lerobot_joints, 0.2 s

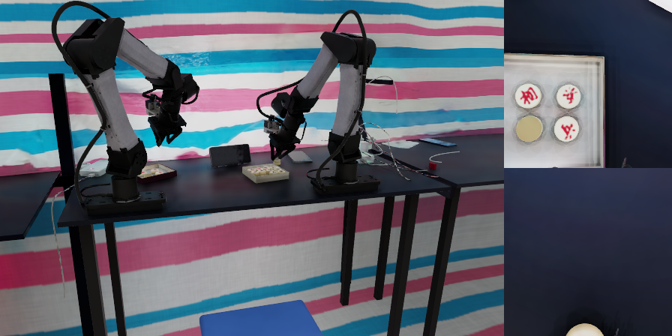R joints 22 86 35 -10 0 0, 297 -190 30, 46 18 -87, 37 -93 0, 29. L joints -40 72 46 -46 -28 -66, 245 206 117, 52 18 -83, 47 -87 11, 31. Camera -940 205 377, 93 -23 -29, -24 -97 0
{"right_j1.pos": 21.6, "right_j2.pos": 85.9, "right_j3.pos": 34.8, "right_j4.pos": -9.8, "right_j5.pos": 0.4, "right_j6.pos": 0.0, "right_grip.pos": 31, "left_j1.pos": -40.3, "left_j2.pos": 71.8, "left_j3.pos": 45.6, "left_j4.pos": -45.6, "left_j5.pos": -27.7, "left_j6.pos": -65.5, "left_grip.pos": 34}

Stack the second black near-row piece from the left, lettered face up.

{"right_j1.pos": 21.6, "right_j2.pos": 86.1, "right_j3.pos": 35.3, "right_j4.pos": -10.5, "right_j5.pos": 0.2, "right_j6.pos": 0.1, "right_grip.pos": 43, "left_j1.pos": -40.3, "left_j2.pos": 71.8, "left_j3.pos": 45.6, "left_j4.pos": -45.6, "left_j5.pos": -27.7, "left_j6.pos": -65.5, "left_grip.pos": 33}
